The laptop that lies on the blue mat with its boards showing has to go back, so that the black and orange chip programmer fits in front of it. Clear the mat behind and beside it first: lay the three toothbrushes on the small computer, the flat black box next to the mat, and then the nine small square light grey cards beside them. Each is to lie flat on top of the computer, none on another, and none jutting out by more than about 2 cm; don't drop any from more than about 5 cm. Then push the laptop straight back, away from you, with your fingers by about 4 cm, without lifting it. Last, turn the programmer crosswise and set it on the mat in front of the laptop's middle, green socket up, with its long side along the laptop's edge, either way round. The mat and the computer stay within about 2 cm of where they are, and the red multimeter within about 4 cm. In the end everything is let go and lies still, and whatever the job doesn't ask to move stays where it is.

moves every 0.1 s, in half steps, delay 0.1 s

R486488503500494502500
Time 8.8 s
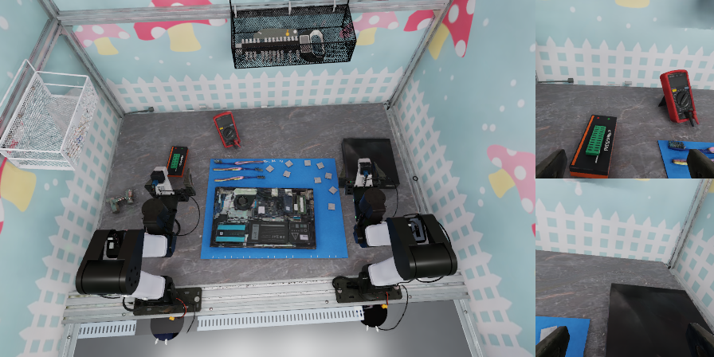C562 R576705373507509599598482495094 L425702364501505600600493499094

R471478508498488502500
R421472507486464503500
R371470511474442504500
R327496506456422499481
R312536501438414494481
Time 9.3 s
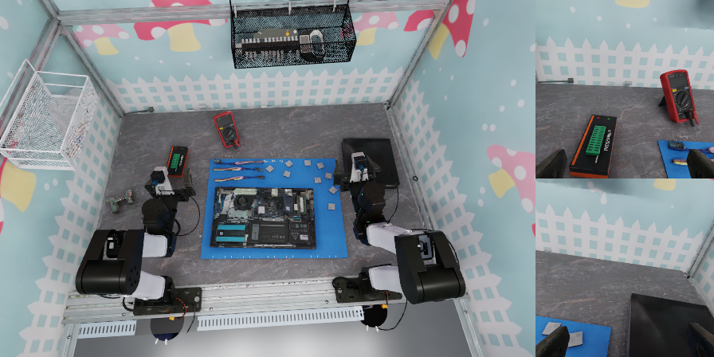C562 R565698375490512599598483512090 L425702364501505600600493499094

R308562491431410484468
R309564481431408476477
R309566475438406470466
R311568469444404467477
R318588465450402461483
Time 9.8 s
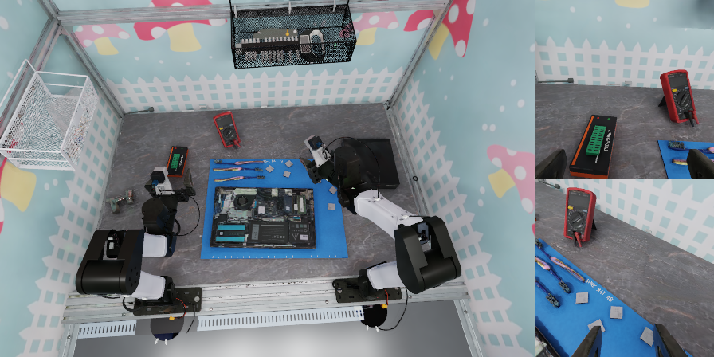C562 R528701379444544570574489566037 L425702364501505600600493499094

R324600460455400455495
R328608456461400452500
R332606452467398450500
R361596448475408452500
R391586446478418457500
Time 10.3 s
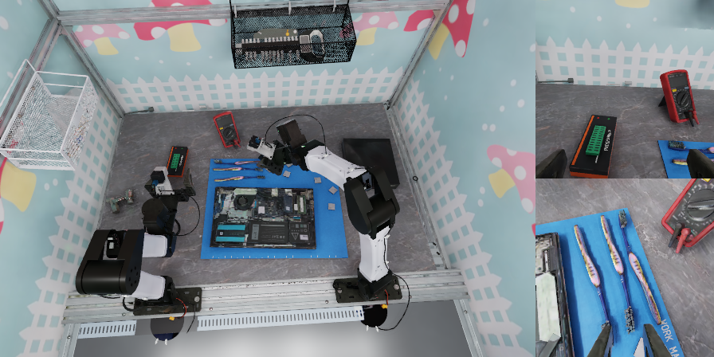C562 R489718381434572520521493597027 L425702364501505600600493499094

R451570443482444467500
R491554449483466477500
R517536451483482485500
R512520469488488491500
R507514480490492495500
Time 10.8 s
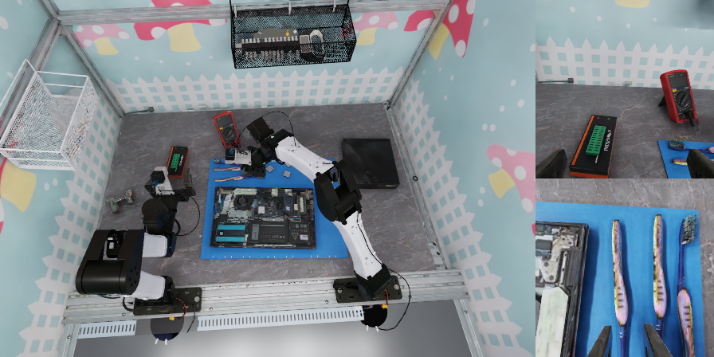C562 R478728376443582498493497600027 L425702364501505600600493499094

R505510484492494498500
R501508486492494500500
R501508488494496500500
R499508490494496500500
R500506492
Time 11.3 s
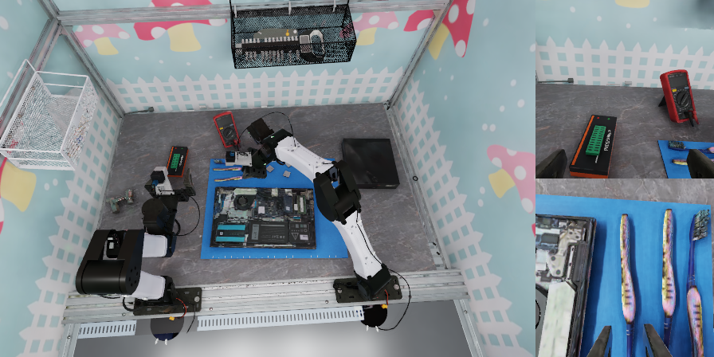C562 R478729374445583495491499600027 L425702364501505600600493499094

R498502494
hold
hold
hold
hold
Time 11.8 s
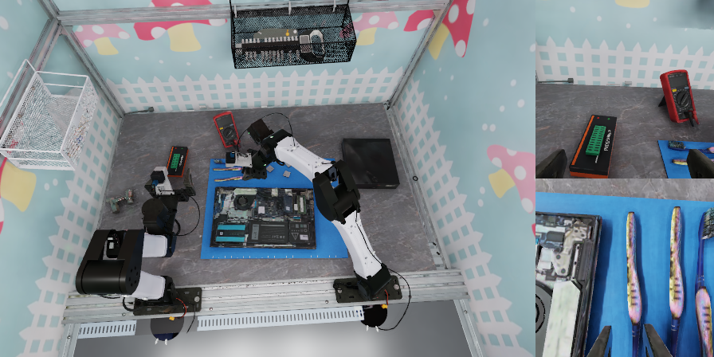C562 R478730373445583493490501599027 L425702364501505600600493499094

R500504504
R500510504500498500500
R500514506
R500518504
R500520500
R500518500
R500520500
R500528500
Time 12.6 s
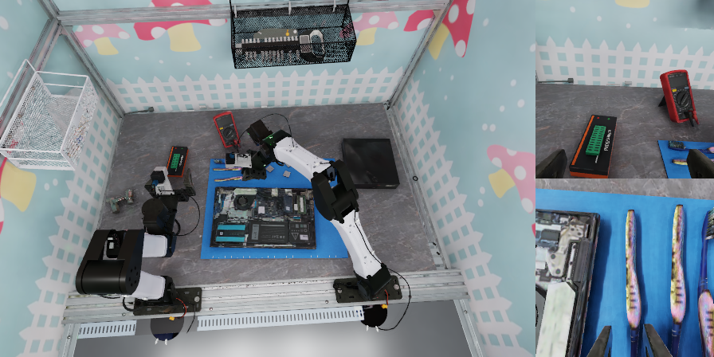C562 R478731374445583492489501599027 L425702364501505600600493499094

R502530498
R504536496
R504536496
R502534496
R504534496
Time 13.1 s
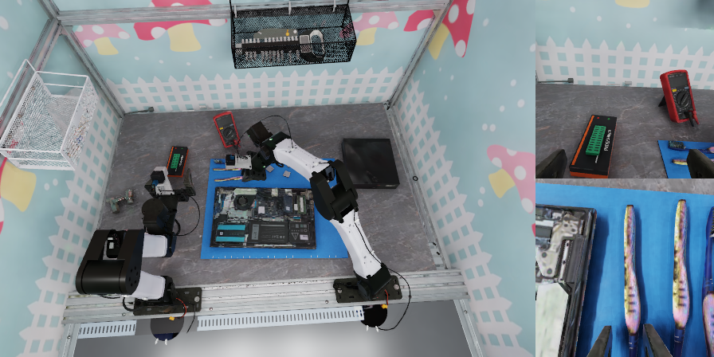C562 R478734374444583493488501599027 L425702364501505600600493499094

R504534496
R506532496
R504532496
R508538494498500496500
R500500500500500500500
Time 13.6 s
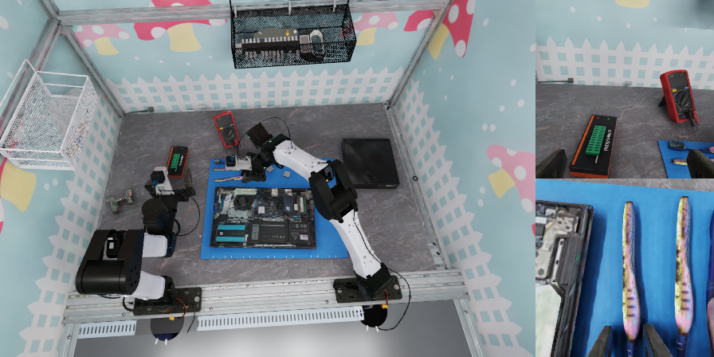C562 R477736374443582493488500599027 L425702364501505600600493499094

R500500500
hold
hold
R502504500
R502506500
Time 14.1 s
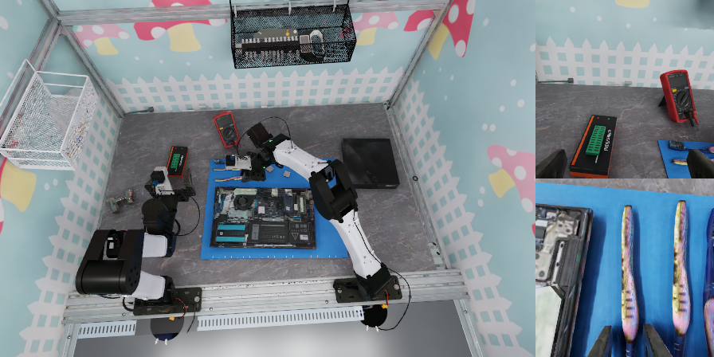C562 R477735374443582493488500599027 L425702364501505600600493499094

R502506500
R502504502
hold
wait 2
R502502500500500500473
R502504500500500500473
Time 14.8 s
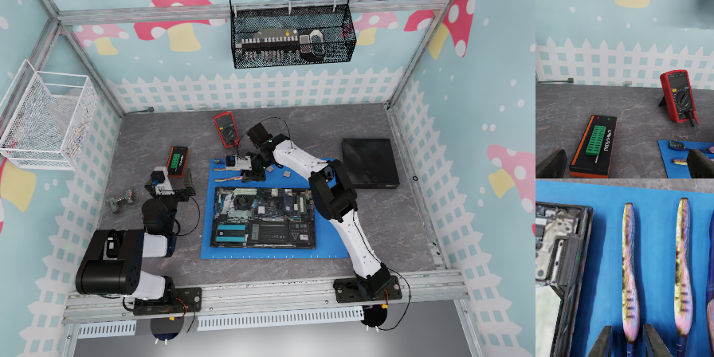C562 R477736374443582493488500599021 L425702364501505600600493499094

R502506500502500500485
R500508500502500500485
R500486502502500502485
R500466504
R504440502504502502490
R506416502506502504490
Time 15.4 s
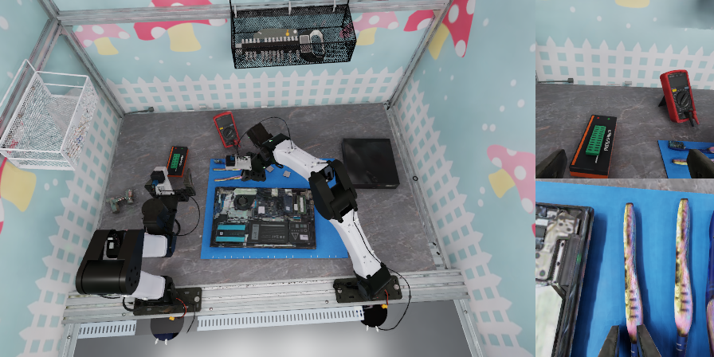C562 R477735374443582493488501599016 L425702364501505600600493499094

R544404503506516502490
R580384507506530504490
R627382515508548504490
R653396529510560507490
R664432534510566507490
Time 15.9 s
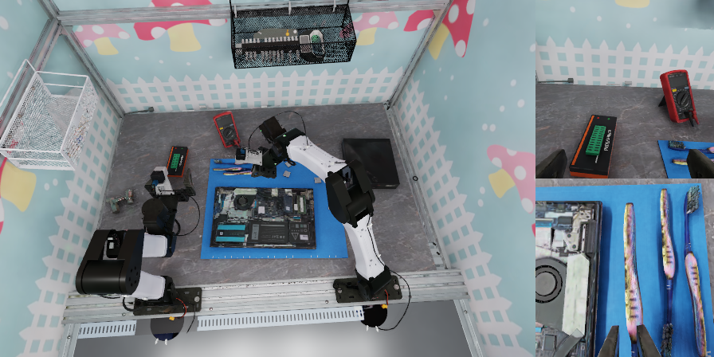C562 R491723373444583499502502600016 L425702364501505600600493499094

R662460533510568505490
R658474531510568505490
R656474533512568505490
R656468535514568505490
R660466535516568503490
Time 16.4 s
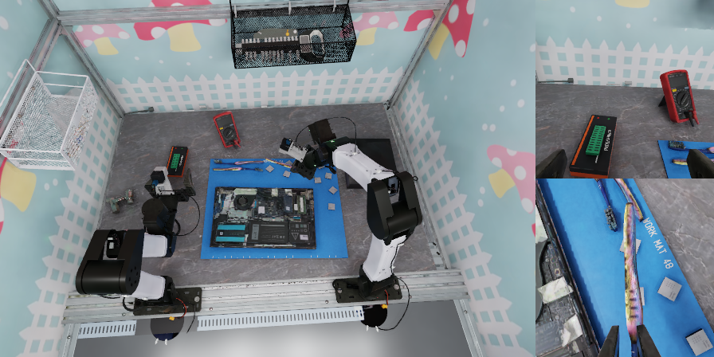C562 R525720376450584522543503590016 L425702364501505600600493499094

R662468533514566503490
R665472528514566501490
R665476526512566501490
R665478522512566501490
R665482522510566501490
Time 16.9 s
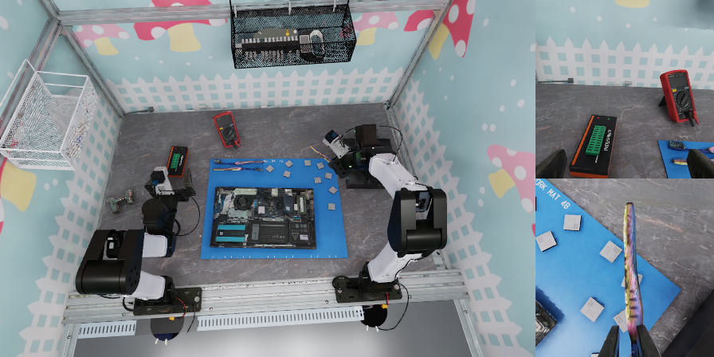C562 R560719381464583542578501563016 L425702364501505600600493499094

R667488520508566498490
R669490524510564499490
R671492528510564497490
R663504527510562497490
R655514529508560496490
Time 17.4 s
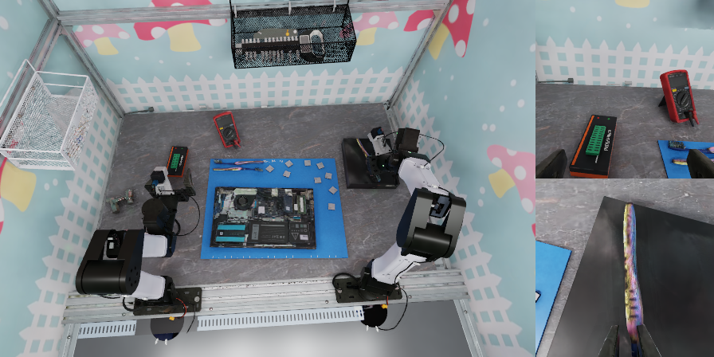C562 R594720384485583553597501525016 L425702364501505600600493499094

R611518522508544496490
R573518516508532496490
R537504514510518497490
R519496513510510497490
R512494509508506496490
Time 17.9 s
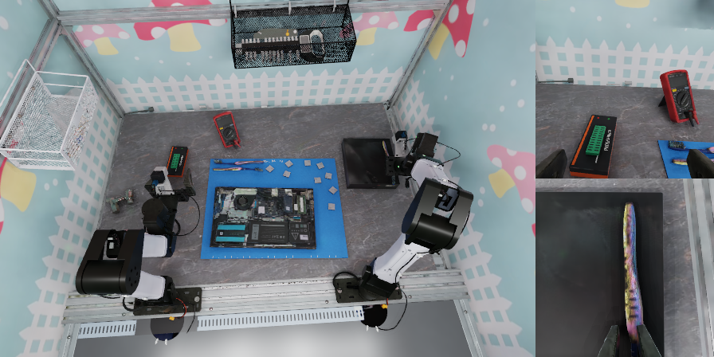C562 R611725385498584555600501503016 L425702364501505600600493499094

R508496504506504496490
R506498504506504496490
R506498502504504496490
R504498502504504498490
R504496502
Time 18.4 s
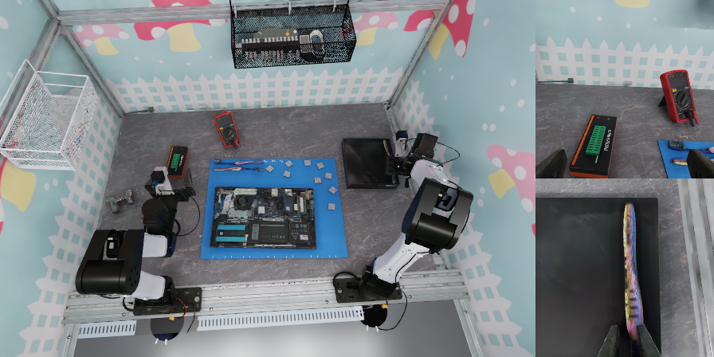C562 R612726386499583556600500502016 L425702364501505600600493499094

R502494502
R502494500
R500494500
R500496498
R498496500
R500494500
R500494500
R500494500
R500494500
R500494500
R500494500
R498496500
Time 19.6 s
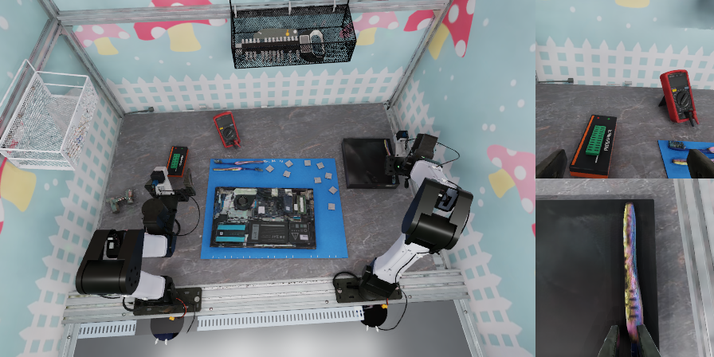C562 R612726386500582557600499500016 L425702364501505600600493499094

hold
hold
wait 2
R500504500500500500514
R500506500500500500510
R500508500500500500509
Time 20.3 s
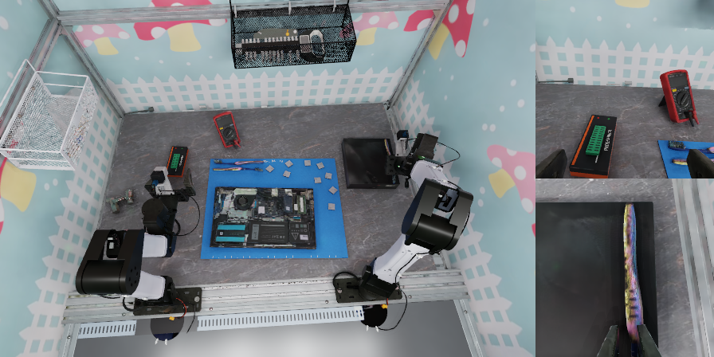C562 R612725386500582557600499500021 L425702364501505600600493499094

R500510500
R500488502502500498500
R502464506504500498500
R502446506
R504434506
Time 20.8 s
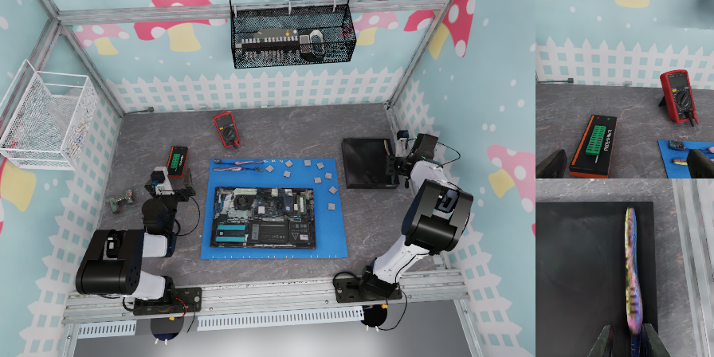C562 R612724385501582557600499500026 L425702364501505600600493499094

R500436506
R494448502500498500500
R448476493498484500500
R408496491496470502500
R354504494498452502500
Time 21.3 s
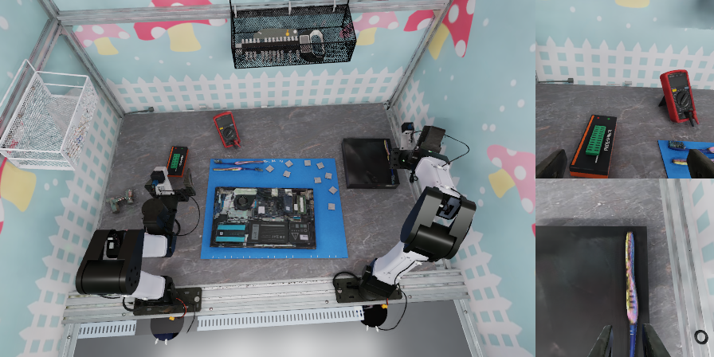C562 R610714386500580560600498502026 L425702364501505600600493499094

R324510494498440502500
R314512491498436502500
R314512489498436502500
R316512491498436502500
R318514493496436502500
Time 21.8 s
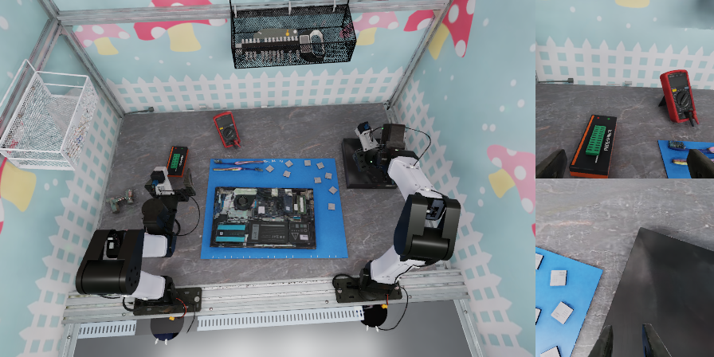C562 R575714386478580556592498539026 L425702364501505600600493499094

R318514495496436502500
R320512502498436502500
R320512500498436504500
R318512497498436504500
R318514495498434504500
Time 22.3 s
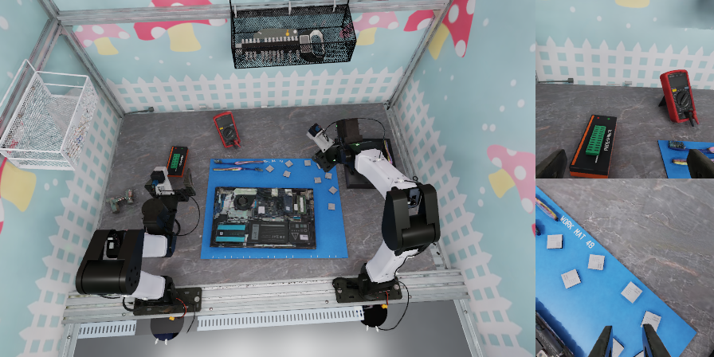C562 R539714385457579543569499573026 L425702364501505600600493499094

R316518491496434502500
R318530487496434502500
R319544484494434502500
R321562480492434500500
R323576478492432500500
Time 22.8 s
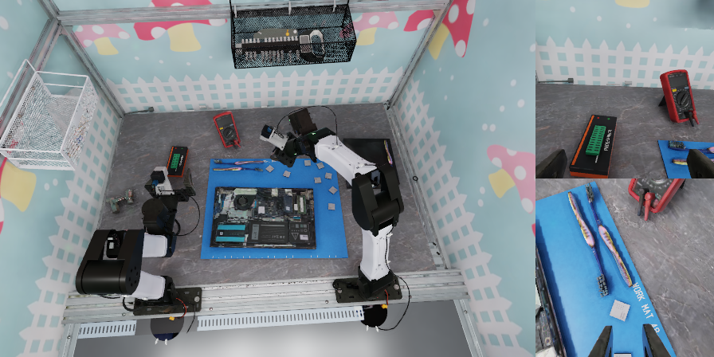C562 R501715386441578523534498594026 L425702364501505600600493499094

R349578475492440500500
R375578471490446497500
R430564470488464497500
R465550474490478497500
R496542472488486495500
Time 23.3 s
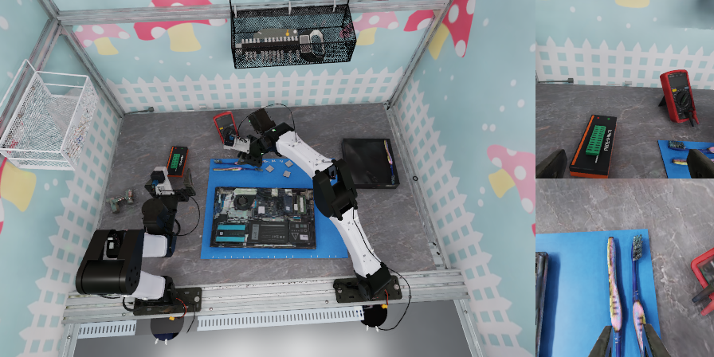C562 R474724386436577505504497600026 L425702364501505600600493499094

R497534482492490498500
R497532484492492498500
R495530486492494498500
R495530486492494500500
R495530486492494500500
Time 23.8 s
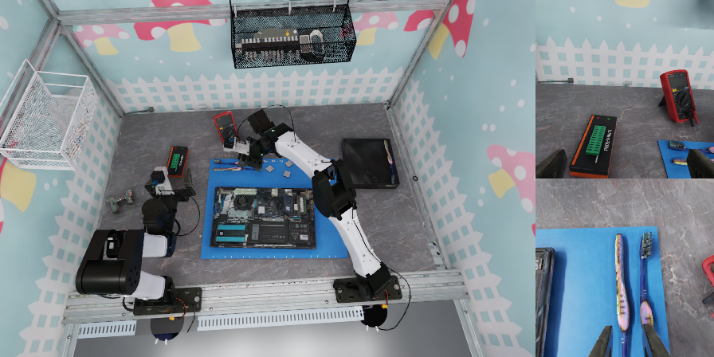C562 R474725385437578503501498600026 L425702364501505600600493499094

R495528488492494500500
R497522490494496498500
R496510494
R496498498
R496492500
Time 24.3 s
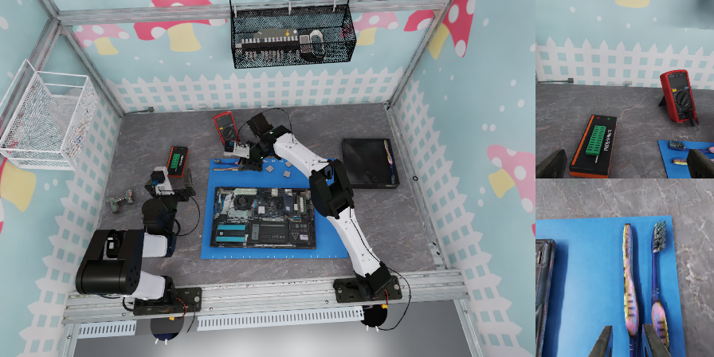C562 R474730383438578498499502600026 L425702364501505600600493499094

R498494500
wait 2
R500504500
R500510500500498500500
R500514498
R500520500
R500526500
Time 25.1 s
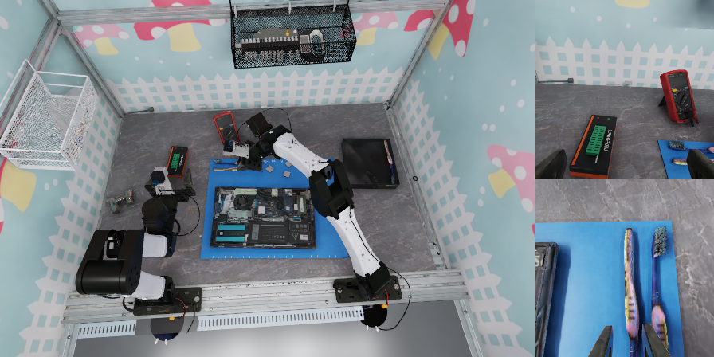C562 R473729383437578498498501600026 L425702364501505600600493499094

R502530500
R502536498
R502540496
R502538498
R502538498
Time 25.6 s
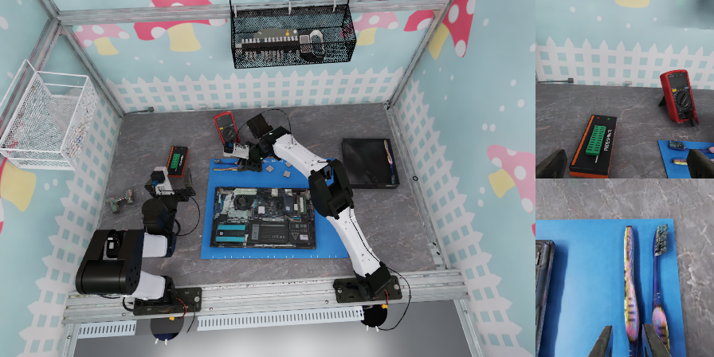C562 R473731383437578498498501600026 L425702364501505600600493499094

R502538498
R504538498
R504538496
R504538496498500498500
R504536496
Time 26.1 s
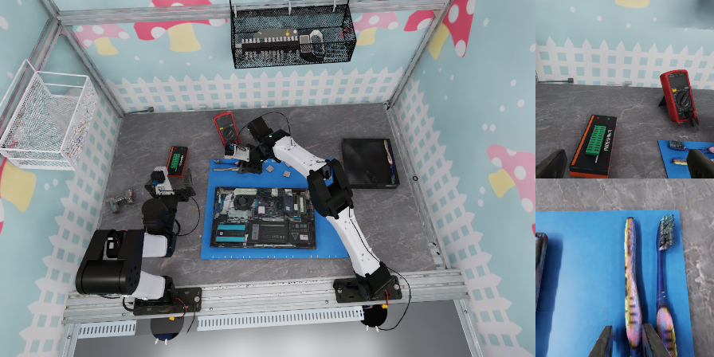C562 R473735383437578498498501600026 L425702364501505600600493499094

R504536498498500496500
R506538496
R508542496496500496500
R508546494494500494500
R510552493494500494500
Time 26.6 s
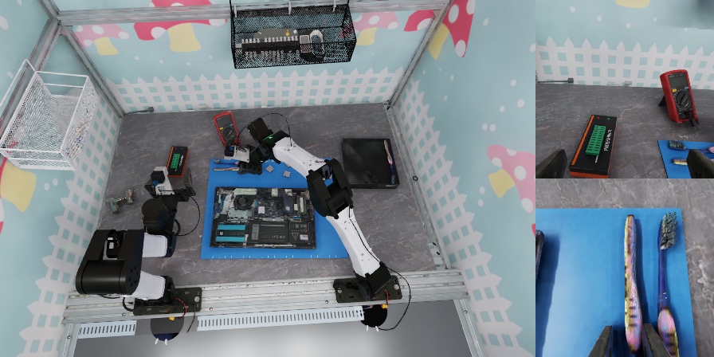C562 R473736383437577498497500600026 L425702364501505600600493499094

R512556493494502492500
R514562493493502490500
R500500500500500500500
hold
hold
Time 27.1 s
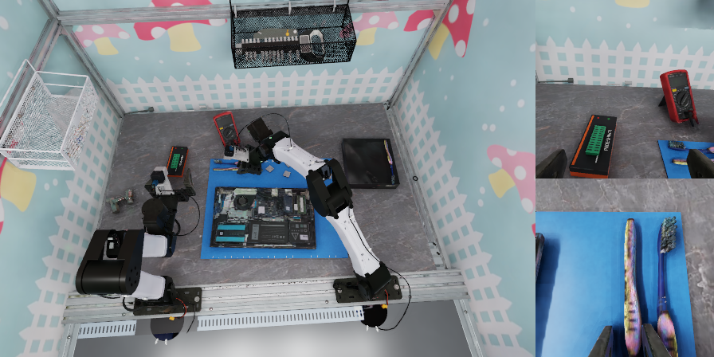C562 R472735383436576498497500600026 L425702364501505600600493499094

hold
R500504500500500500474
R500506500500500500474
R502508500500500500485
R502508500500500500485
R500486502502500500485
R500464504
R500438504
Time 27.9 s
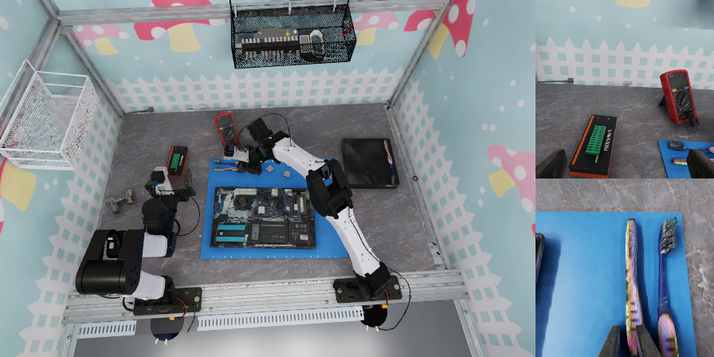C562 R472735383436576497496500600015 L425702364501505600600493499094

R500416504504500502490
R526416502504510502490
R552418499502518502490
R606424504502536502490
R641422522508554504490
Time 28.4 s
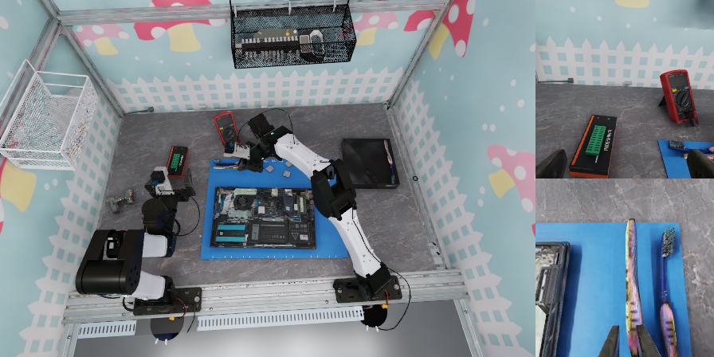C562 R475727380437577497498503600015 L425702364501505600600493499094

R676438540512570505490
R681450555516576505490
R675460554518576505490
R671468550518574505490
R676468546516574505490
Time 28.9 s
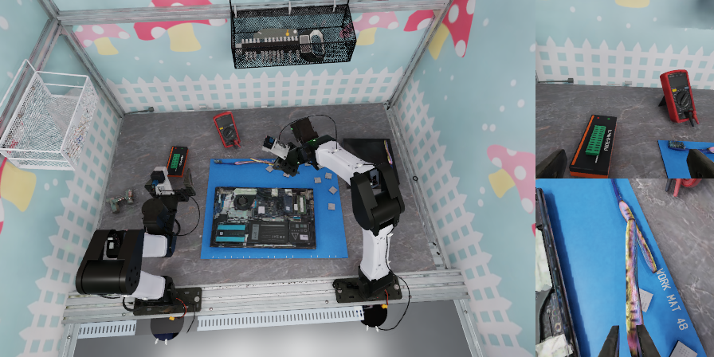C562 R510722380441579519536504593015 L425702364501505600600493499094

R680466544516576503490
R682466543516576503490
R684470537516576501490
R686472533514574501490
R689476531512574499490
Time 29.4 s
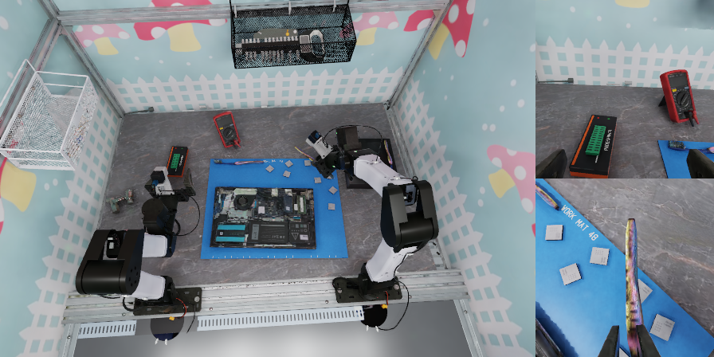C562 R545721384456578545573502568015 L425702364501505600600493499094

R691476527512574499490
R691476523512574499490
R693482523510574499490
R693486525510572497490
R671494522510564497490
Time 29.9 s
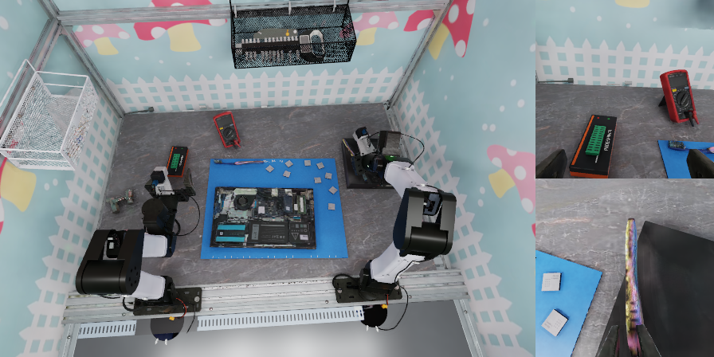C562 R582721387481578559595501530015 L425702364501505600600493499094

R649502521508556496490
R597514516506540496490
R557516511506526496490
R533506510508516496490
R524502507508512496490
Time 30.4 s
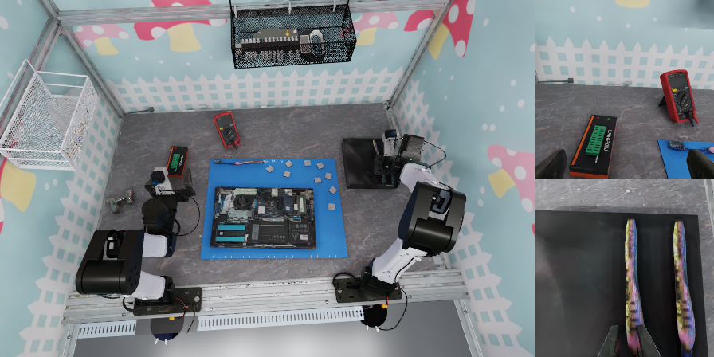C562 R602725388496579562600501505015 L425702364501505600600493499094

R522502503506510496490
R520504503504510496490
R520504501504510496490
R518502501504510496490
R516502501504508498490
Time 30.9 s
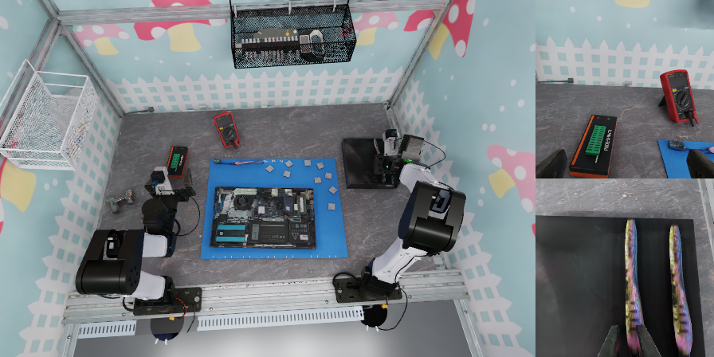C562 R603725389498578563600500504015 L425702364501505600600493499094

R512498503502506498490
R508496502
R506498500
hold
hold
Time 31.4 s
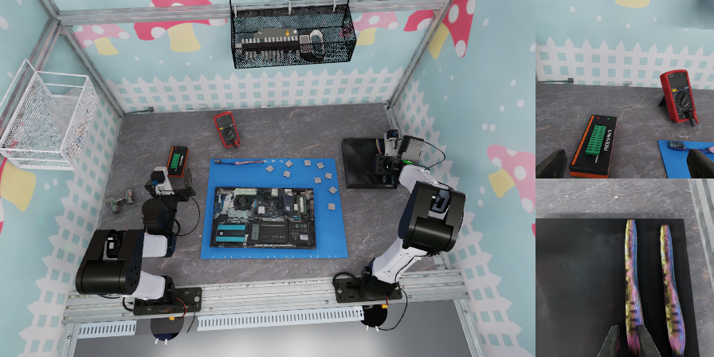C562 R604725389501577564600499501015 L425702364501505600600493499094

hold
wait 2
R498502500500500500514
R498504500500500500511
R500506500500500500509
R498508500
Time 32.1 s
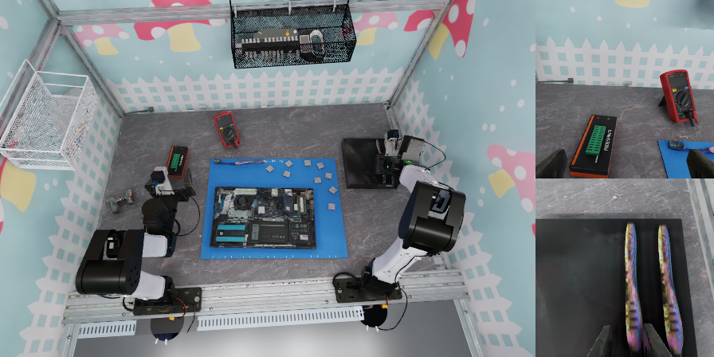C562 R604725389501577564600499500026 L425702364501505600600493499094

R500488502502500500500
R500468504504500500500
R500446502
R500424502
R476404505506490498500
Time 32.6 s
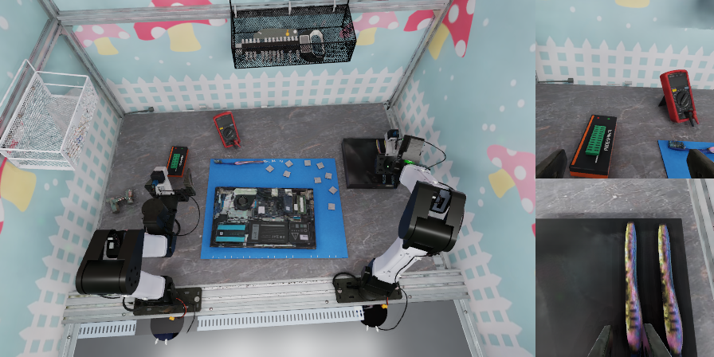C562 R604724389501577563600499500026 L425702364501505600600493499094

R454400503508482498500
R398432496506462498500
R346464491504444498500
R310488497502430498500
R304502499502424498500
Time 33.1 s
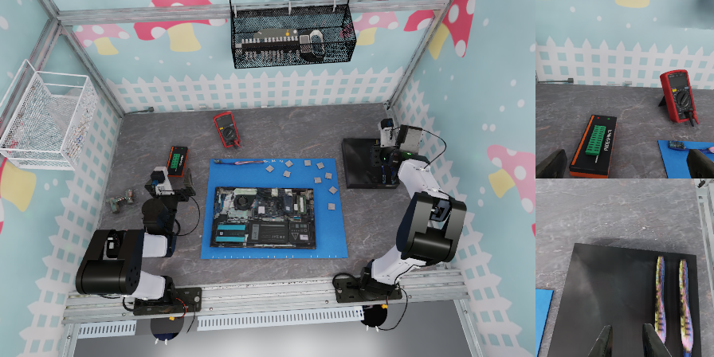C562 R591712391492574567599497515026 L425702364501505600600493499094

R310500499506424498500
R312496501508424500500
R312496501508424500504
R310488501508424502500
R310484501510424503500
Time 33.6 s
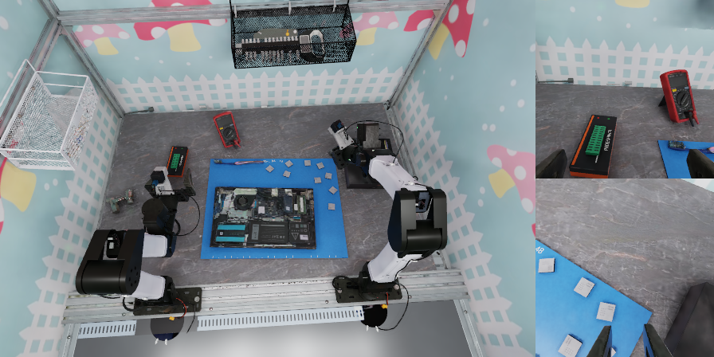C562 R554714391463573557581496558028 L425702364501505600600493499094

R310486497508424502500
R310496493508422504500
R310504489506422504500
R313522483506422506500
R313536479504422506500
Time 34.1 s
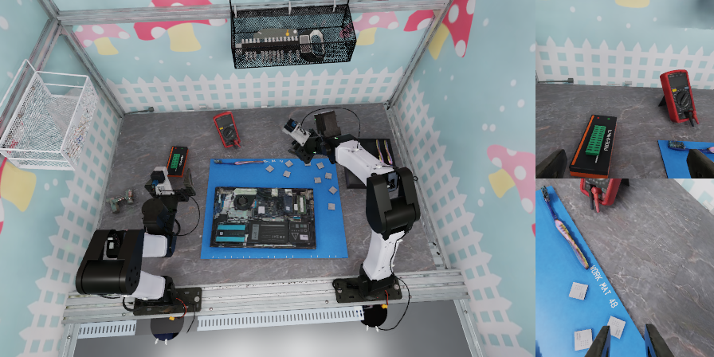C562 R517714394439570539547493588029 L425702364501505600600493499094

R315550475502420506500
R317556475502420506500
R343550471502428506500
R370544462498438506500
R424532458494456504500
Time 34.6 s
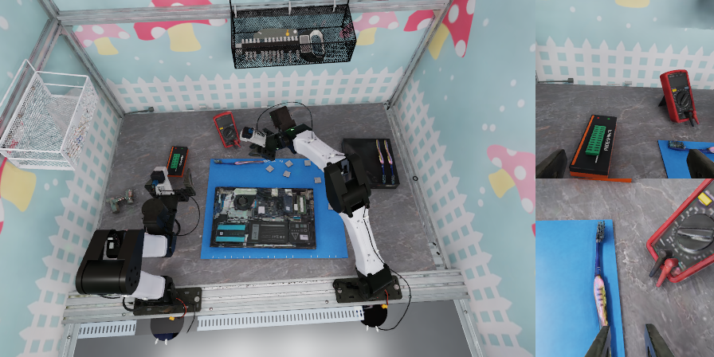C562 R481724396426566512506489599029 L425702364501505600600493499094

R462524462494470504500
R488514461492482502500
R492506471494486502500
R493506476494490502500
R493506478494490502500
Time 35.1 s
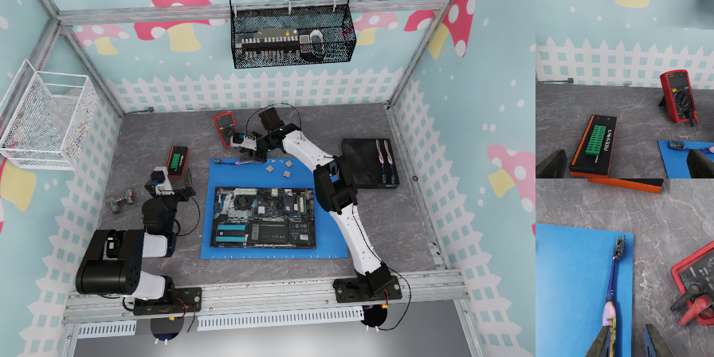C562 R475728394425566503494489599029 L425702364501505600600493499094

R493506478494492502500
R493506478494492502500
R493506482494492502500
R495506484494494500500
R495504488
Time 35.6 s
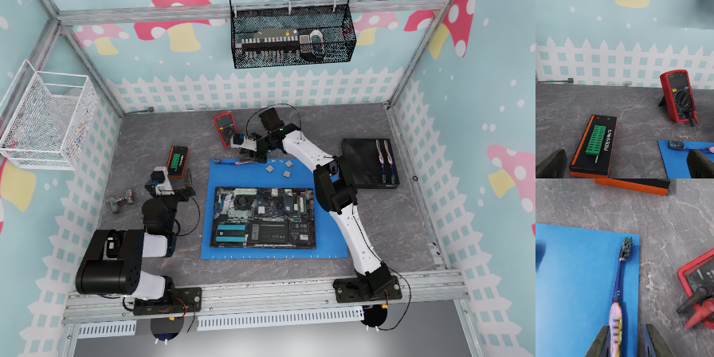C562 R475728392424565499491490599029 L425702364501505600600493499094

R494500494
R494492500
R496492504
R500496504
hold
